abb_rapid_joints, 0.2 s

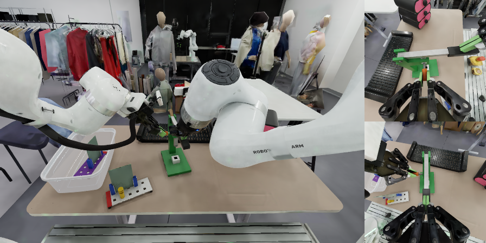R joints 31 -22 19 -141 -24 149 53, 378 -12 241, 56 16 -81, 28 -96 0, 0. L joints -7 -12 -21 -136 -58 141 89, 466 76 195, 17 -64 -75, -96 -27 1, 16. Camera -118 11 589, 86 -3 -50, -2 -100 2
T_ROB_R: MoveAbsJ [31.4,-21.8,19.0,-140.8,-24.0,148.6,53.4], vmax, fine, tool0;
T_ROB_R: g_MoveTo 0.1;
T_ROB_L: MoveAbsJ [-6.6,-11.9,-21.2,-136.5,-58.4,141.1,89.4], vmax, fine, tool0;
T_ROB_L: g_MoveTo 15.9;

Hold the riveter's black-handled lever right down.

T_ROB_R: MoveAbsJ [31.2,-21.1,19.1,-141.3,-24.3,149.0,53.7], vmax, fine, tool0;
T_ROB_R: g_MoveTo 0.0;
T_ROB_L: MoveAbsJ [-6.7,-11.2,-21.8,-135.7,-57.7,141.7,88.3], vmax, fine, tool0;
T_ROB_L: g_MoveTo 0.2;
